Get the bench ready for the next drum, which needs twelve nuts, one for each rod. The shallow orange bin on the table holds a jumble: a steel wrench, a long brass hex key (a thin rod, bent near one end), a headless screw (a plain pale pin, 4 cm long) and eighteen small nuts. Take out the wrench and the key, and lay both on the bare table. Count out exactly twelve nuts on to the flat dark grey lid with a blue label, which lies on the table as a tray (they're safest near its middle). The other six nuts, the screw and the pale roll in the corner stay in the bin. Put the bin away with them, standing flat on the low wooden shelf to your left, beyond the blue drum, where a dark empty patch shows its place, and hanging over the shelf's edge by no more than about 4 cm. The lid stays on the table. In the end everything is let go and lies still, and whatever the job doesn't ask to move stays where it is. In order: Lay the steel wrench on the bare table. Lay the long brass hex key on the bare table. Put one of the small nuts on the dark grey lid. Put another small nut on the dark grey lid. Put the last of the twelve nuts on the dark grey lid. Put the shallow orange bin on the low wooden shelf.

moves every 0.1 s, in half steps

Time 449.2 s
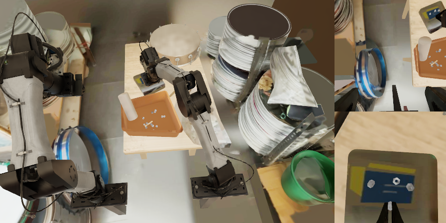C557 R473702430474585546586499551007 L416635360498589546600499507093

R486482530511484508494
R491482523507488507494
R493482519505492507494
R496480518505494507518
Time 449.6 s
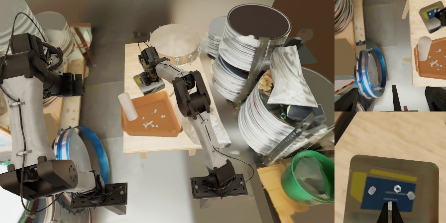C557 R472702432472584547584499554008 L416635360498589546600499507093

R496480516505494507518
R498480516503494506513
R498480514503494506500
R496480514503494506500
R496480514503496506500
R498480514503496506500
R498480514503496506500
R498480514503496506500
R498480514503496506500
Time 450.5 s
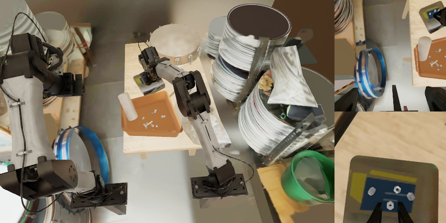C557 R472702432471584547584499554023 L416635360498589546600499507093

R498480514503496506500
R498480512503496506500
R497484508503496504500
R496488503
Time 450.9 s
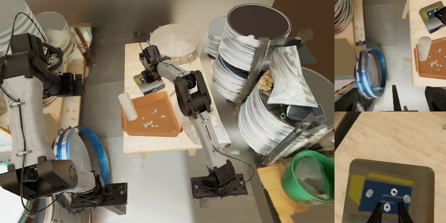C557 R472701434469583547584500555023 L416635360498589546600499507093

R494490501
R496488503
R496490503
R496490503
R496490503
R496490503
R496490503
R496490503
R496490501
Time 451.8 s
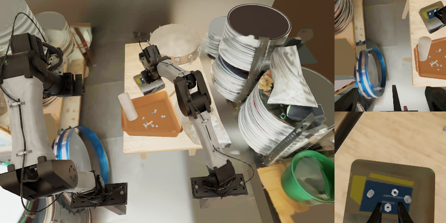C557 R472701434468583547583500556023 L416635360498589546600499507093

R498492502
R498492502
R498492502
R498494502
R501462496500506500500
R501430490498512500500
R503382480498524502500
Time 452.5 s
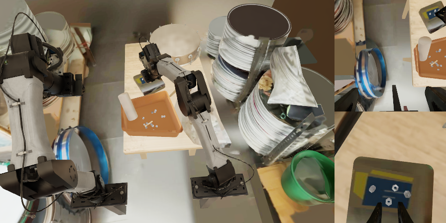C557 R473699432471585543584501554023 L416635360498589546600499507093

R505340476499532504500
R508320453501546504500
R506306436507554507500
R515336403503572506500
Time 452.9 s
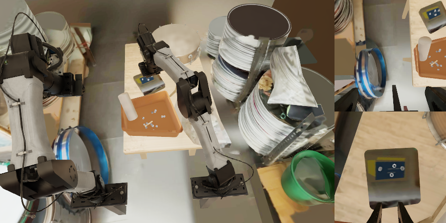C557 R475684425480589540591502540023 L416635360498589546600499507093

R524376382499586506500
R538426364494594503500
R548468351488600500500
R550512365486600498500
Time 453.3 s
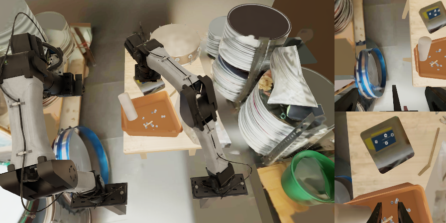C557 R478671400499593537600502498023 L416635360498589546600499507093

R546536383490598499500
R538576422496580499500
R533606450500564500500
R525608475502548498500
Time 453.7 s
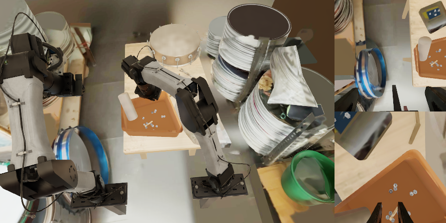C557 R481686389511595529593501463023 L416635360498589546600499507093

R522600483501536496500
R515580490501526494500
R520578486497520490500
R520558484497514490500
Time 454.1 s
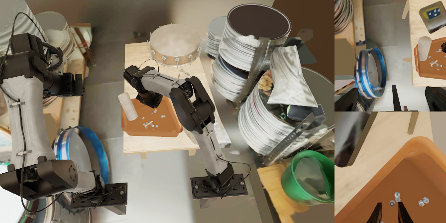C557 R481698389512595527588502452023 L416635360498589546600499507093

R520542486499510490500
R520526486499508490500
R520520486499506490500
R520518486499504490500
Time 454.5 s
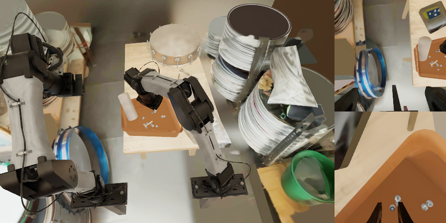C557 R481700389513595527587502450023 L416635360498589546600499507093

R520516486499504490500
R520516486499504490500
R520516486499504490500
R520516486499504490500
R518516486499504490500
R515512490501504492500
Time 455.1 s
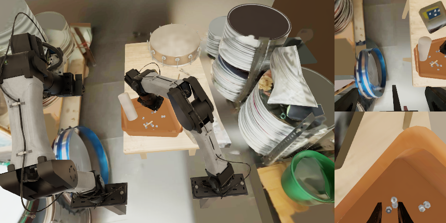C557 R482701388515595526586501449023 L416635360498589546600499507093

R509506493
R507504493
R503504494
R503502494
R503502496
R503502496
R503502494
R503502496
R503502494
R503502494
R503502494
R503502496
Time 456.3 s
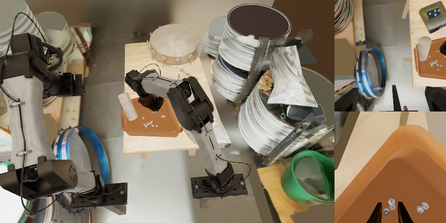C557 R483702388516595526586499448023 L416635360498589546600499507093

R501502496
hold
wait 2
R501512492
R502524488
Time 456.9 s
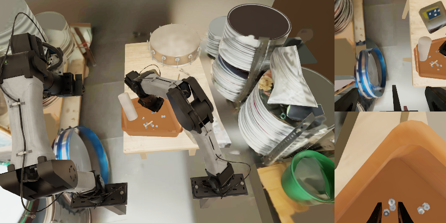C557 R483703388517595527586500448023 L416635360498589546600499507093

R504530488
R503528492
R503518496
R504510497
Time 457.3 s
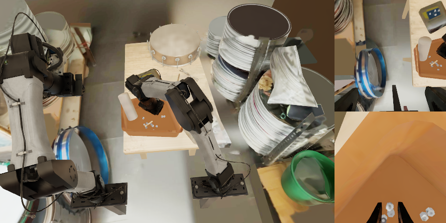C557 R483707387517595527586500448023 L416635360498589546600499507093

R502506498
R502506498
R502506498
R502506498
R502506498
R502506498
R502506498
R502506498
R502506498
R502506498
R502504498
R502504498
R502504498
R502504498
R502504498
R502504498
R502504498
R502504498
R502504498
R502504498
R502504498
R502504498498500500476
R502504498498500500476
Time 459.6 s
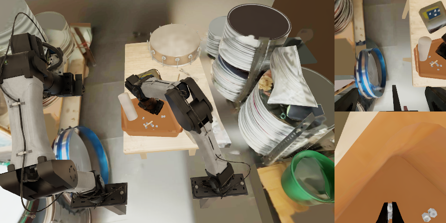C557 R483707387516595528586501449007 L416635360498589546600499507093

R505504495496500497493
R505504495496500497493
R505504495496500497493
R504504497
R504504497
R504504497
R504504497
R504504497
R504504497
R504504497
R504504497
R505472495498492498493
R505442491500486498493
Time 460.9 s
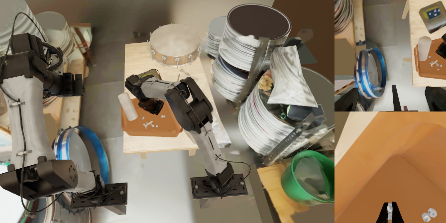C557 R483707387517595528586499449007 L416635360498589546600499507093

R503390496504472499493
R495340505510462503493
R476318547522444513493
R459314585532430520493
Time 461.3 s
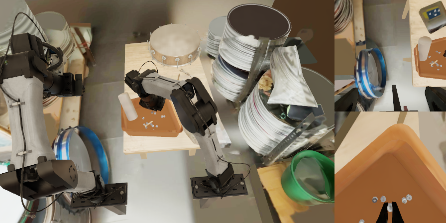C557 R484695386517594528594494465008 L416635360498589546600499507093

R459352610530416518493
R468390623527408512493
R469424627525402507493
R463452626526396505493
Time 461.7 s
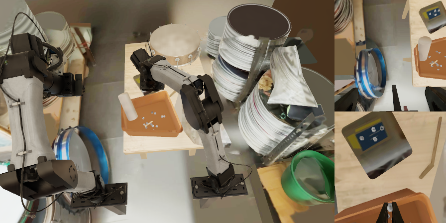C557 R480684406496590544600503504008 L416635360498589546600499507093

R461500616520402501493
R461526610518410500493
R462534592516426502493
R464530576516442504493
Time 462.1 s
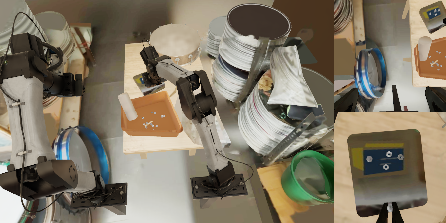C557 R478698422482589542592500539008 L416635360498589546600499507093

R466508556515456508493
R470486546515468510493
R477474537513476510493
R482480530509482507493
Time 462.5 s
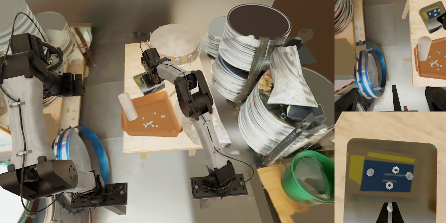C557 R475702427475587543586499551008 L416635360498589546600499507093

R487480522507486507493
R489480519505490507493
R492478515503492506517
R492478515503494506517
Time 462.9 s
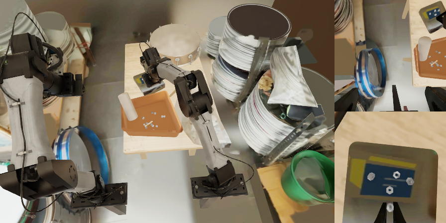C557 R475702428474586544585499553017 L416635360498589546600499507093

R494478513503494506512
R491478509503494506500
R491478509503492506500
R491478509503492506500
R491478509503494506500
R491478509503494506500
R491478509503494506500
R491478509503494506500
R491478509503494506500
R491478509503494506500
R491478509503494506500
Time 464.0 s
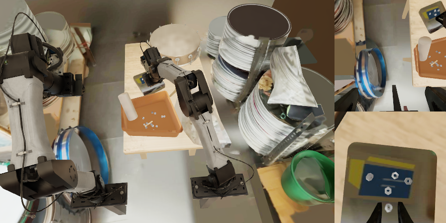C557 R475702429473586543584500554023 L416635360498589546600499507093

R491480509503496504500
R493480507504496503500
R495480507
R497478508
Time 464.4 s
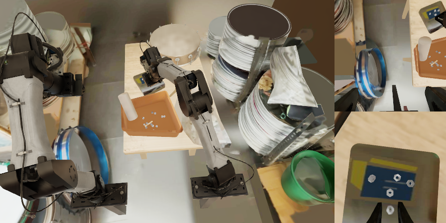C557 R474702429471586543583500556023 L416635360498589546600499507093

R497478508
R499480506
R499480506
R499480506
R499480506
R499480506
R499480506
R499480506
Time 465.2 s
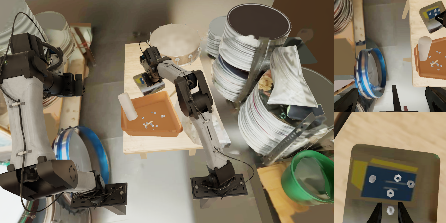C557 R474702429471586543583500556023 L416635360498589546600499507093

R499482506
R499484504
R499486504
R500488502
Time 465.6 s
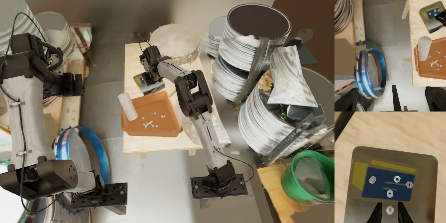C557 R474701430471585543583500556023 L416635360498589546600499507093

R500490502
R500492502
R500492502
R501462490500500500500
R505434480496500497500
R506394452495500495500
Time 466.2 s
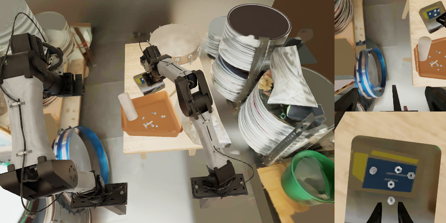C557 R476701425474590536583501556023 L416635360498589546600499507093

R505356434498498498500
R506356406501498496500
R503372383501496496500
R509428352491496491500
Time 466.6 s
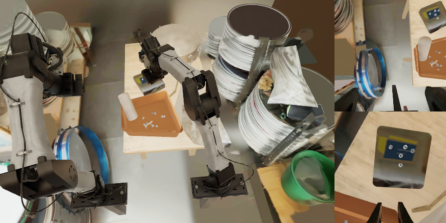C557 R478682411475592531581501559023 L416635360498589546600499507093

R519480339484498486500
R526538350480502481500
R526568364480502481500
R520584406486504486500
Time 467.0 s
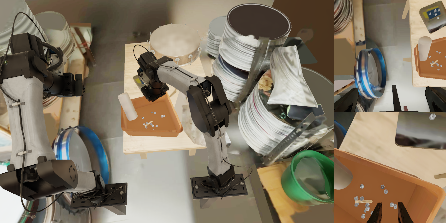C557 R481688387483597519579502561023 L416635360498589546600499507093

R516588442493504489500
R512568469499506494500
R511554477499504494500
R509542481497504494500
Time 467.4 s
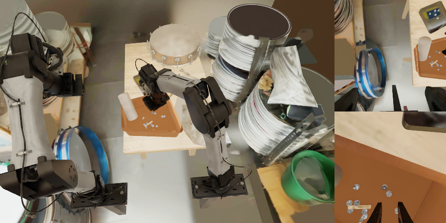C557 R481698384484597518579502561023 L416635360498589546600499507093

R509538481497502494500
R509536481497502492500
R511534479495502491500
R511530479495502491500
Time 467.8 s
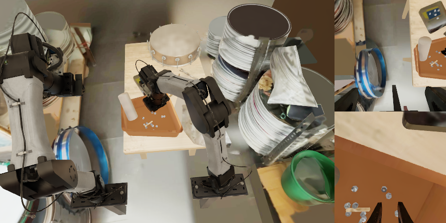C557 R481699384484597518580502561023 L416635360498589546600499507093

R509528481495502493500
R509526481497502494500
R509526481497502494500
R509526481495502493500
R509526481495502493500
R509524481497502494500
R509524481497502494500
R509524481497502494500
R509524481497502494500
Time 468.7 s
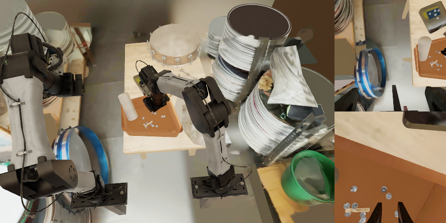C557 R481699384484597518580502561023 L416635360498589546600499507093

R509524481497502494500
R506518485497502494500
R503510492
R503506496
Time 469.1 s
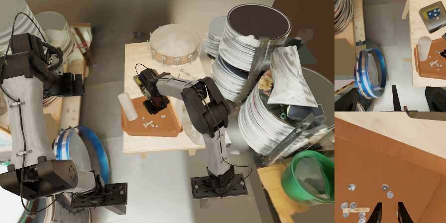C557 R482702382486598517580501560023 L416635360498589546600499507093

R502506498
R503506496
R503506496
R503506496
R503506496
R503506496
R502504498
hold
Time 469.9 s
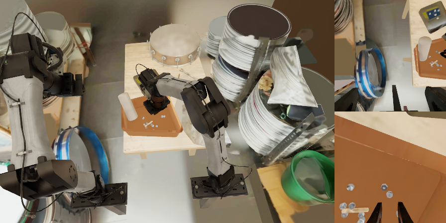C557 R482702382487598517580500560023 L416635360498589546600499507093

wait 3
R498514498
R498526498
R500532498
R503532496
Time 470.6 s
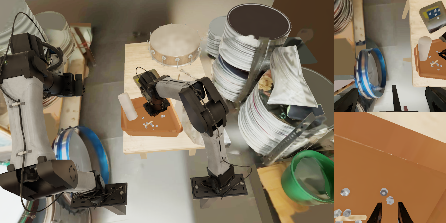C557 R482706382487598517580500560023 L416635360498589546600499507093

R500518500
R500506500
R500506500
R500506500
R500506500
R500506500
R500506500
R500506498
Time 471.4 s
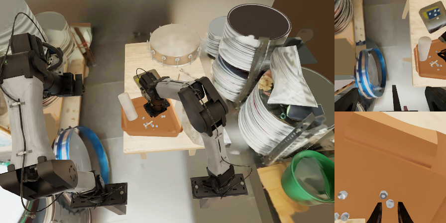C557 R482707382487598517580500560023 L416635360498589546600499507093

R502506498
R502506498
R502506498
R502506498498500500476
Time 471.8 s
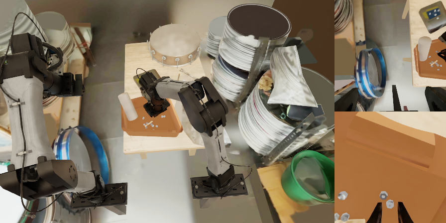C557 R482707382487598517580500560023 L416635360498589546600499507093

R502506498498500500476
R504506497498500498493
R504506497498500498493
R504506497498500498493
R504476499500502500493
R504448499502502500493
R501398508507502505493
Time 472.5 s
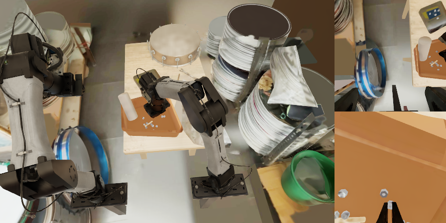C557 R483707381487598516580501560007 L416635360498589546600499507093

R491350523513502510493
R466320572529502522493
R451312613541504530493
R452356635541504530493
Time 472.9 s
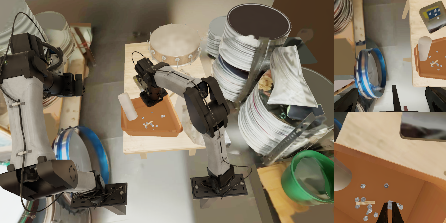C557 R478687388483596522581500559007 L416635360498589546600499507093

R461404646537504525493
R464464651532504520493
R463500646528502518493
R466526633524500517493
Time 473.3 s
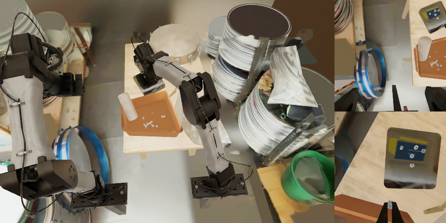C557 R471686412475589539583500555007 L416635360498589546600499507093

R468536625522498515493
R477540598517498512493
R480540576513496510493
R485520553511496509493
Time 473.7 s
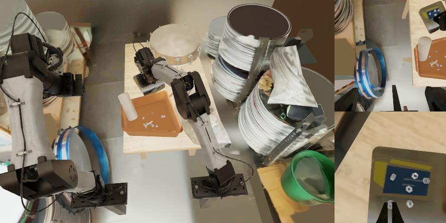C557 R468700425472586544584499554007 L416635360498589546600499507093

R486500545511496509493
R491480539511496509493
R494482533509496507493
R498480528507496507493
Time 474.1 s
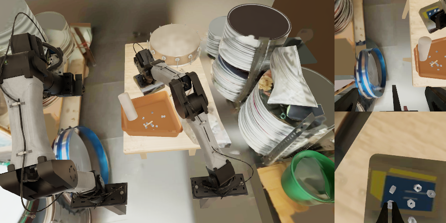C557 R466702428470584546584500555007 L416635360498589546600499507093

R501482522505496505493
R501480520505496505517
R501480520505498505517
R501480520505498505513
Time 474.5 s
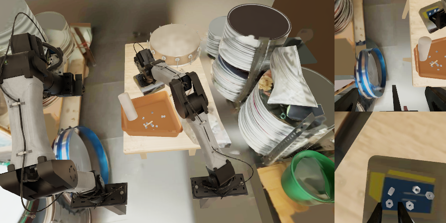C557 R466702429470583546584500555023 L416635360498589546600499507093

R500480516506496503500
R500480516504496503500
R500480516504496503500
R500480516505498505500
R500480516503498504500
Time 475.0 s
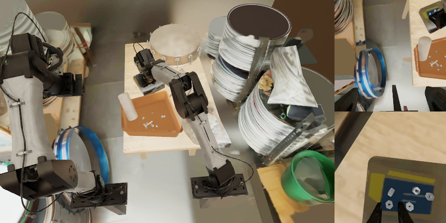C557 R466702429470583546584500555023 L416635360498589546600499507093

R500480514
R502480514
R500480514
R500480514
R500480514
R502480514
R502480514
R502480514
R500480514
